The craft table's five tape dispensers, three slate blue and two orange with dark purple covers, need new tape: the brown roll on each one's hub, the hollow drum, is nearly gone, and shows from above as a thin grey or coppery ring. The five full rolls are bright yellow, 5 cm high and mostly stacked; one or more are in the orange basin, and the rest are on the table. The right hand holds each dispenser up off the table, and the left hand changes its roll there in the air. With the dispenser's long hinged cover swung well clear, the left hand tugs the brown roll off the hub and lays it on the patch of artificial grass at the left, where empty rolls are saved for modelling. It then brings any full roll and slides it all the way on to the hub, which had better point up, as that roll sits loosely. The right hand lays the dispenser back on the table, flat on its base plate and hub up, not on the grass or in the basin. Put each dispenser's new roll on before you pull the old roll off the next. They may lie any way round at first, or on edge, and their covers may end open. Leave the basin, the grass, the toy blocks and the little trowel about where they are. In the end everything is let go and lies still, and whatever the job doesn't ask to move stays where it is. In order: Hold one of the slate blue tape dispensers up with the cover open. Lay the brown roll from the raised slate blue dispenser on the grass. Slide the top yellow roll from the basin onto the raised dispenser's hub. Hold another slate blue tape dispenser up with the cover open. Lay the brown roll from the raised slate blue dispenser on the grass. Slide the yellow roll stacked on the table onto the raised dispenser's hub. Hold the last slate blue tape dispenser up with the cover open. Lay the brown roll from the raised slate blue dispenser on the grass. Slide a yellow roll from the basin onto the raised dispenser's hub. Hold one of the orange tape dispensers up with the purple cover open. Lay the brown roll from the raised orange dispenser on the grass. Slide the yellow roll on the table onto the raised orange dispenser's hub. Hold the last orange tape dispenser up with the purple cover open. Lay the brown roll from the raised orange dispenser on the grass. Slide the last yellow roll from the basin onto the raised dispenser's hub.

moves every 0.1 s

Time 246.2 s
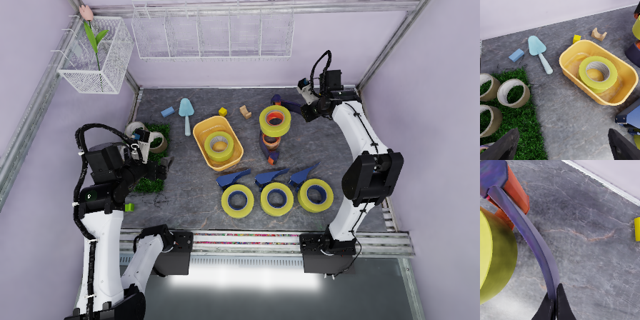C568 R560683378482587546588493548003 L430657321524565572595500468091

R518515548502516499497 L504505502500503499500
R516513538502514499497 L503504502
R516520533501514499497 L501502502
R515525530500513500497 L500500502
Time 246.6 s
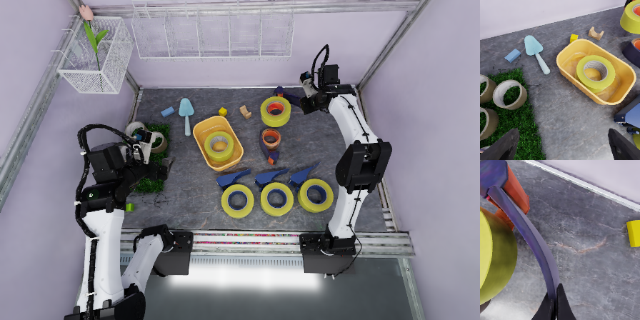C568 R562688389485587547592495538003 L431659321526565571594499466091

R513522531502511500497
R513524525502510501497
R513524517503508501497
R511523515505506502497
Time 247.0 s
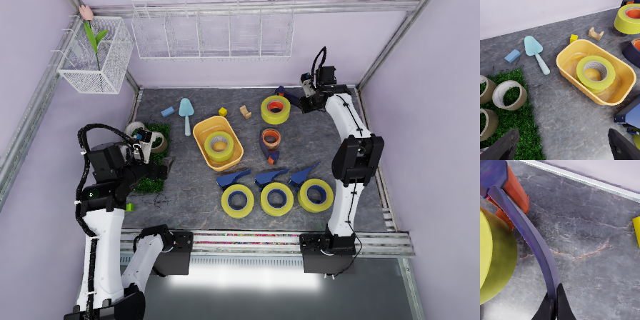C568 R563695393486587547595498532003 L431659322526565571594499466091

R510526513506504503497
R508531510504503504497
R505530509504502505497
R503527511505501504497
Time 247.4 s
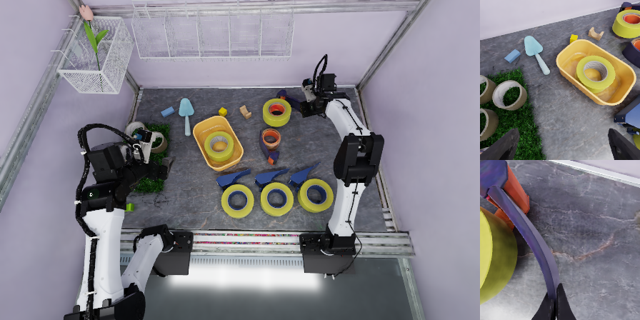C568 R565703393485587547596501529003 L431659322526565571594499466091

R501528512506501503497
R501523510505501501497
R501517509504501501497
R502511509503501500497
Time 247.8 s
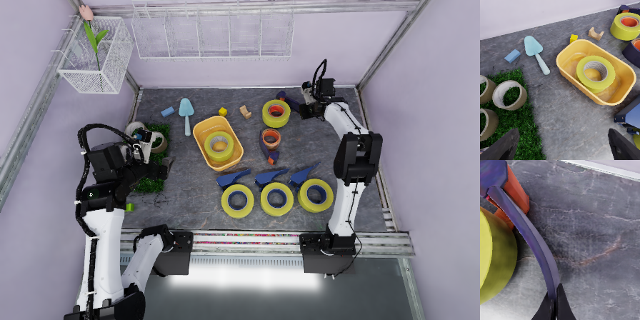C568 R565707394483585549596502529003 L431659322526565571594499466091

R502510508
R502510507
R502509507
R502508505502501500521
